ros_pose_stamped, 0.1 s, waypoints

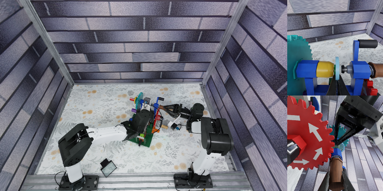R 357 -180 195, 34 94 1, -16 5 99, 22. L 364 -77 198, 90 -32 -29, -33 -94 1, 4. Camera -115 -36 903, 63 -1 -78, -2 -100 0
right_pose: {position: {x: 0.3571, y: -0.1800, z: 0.1955}, orientation: {x: 0.062, y: 0.702, z: 0.686, w: 0.181}}
right_gripper: {position: 0.0218}
left_pose: {position: {x: 0.3640, y: -0.0771, z: 0.1983}, orientation: {x: 0.794, y: -0.130, z: 0.585, w: 0.105}}
left_gripper: {position: 0.0043}

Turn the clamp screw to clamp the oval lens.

right_pose: {position: {x: 0.3571, y: -0.1794, z: 0.1956}, orientation: {x: 0.283, y: 0.646, z: 0.707, w: -0.051}}
right_gripper: {position: 0.0156}
left_pose: {position: {x: 0.3665, y: -0.0763, z: 0.1985}, orientation: {x: 0.793, y: -0.131, z: 0.585, w: 0.108}}
left_gripper: {position: 0.0000}
